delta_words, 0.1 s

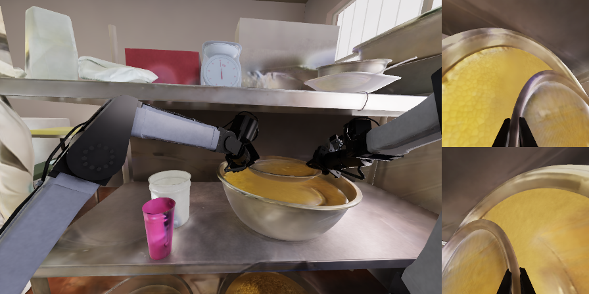R 342 178 588, -26 43 87, 82 58 -4, 9. L 101 173 596, 31 43 85, 84 -55 -3, 10. Camera 391, 0 19 98, 100 -3 0

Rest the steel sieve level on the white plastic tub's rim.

R left 1 down 1 tipaway 0 close 9 L right 1 up 2 away 1 tipaway 0 close 10
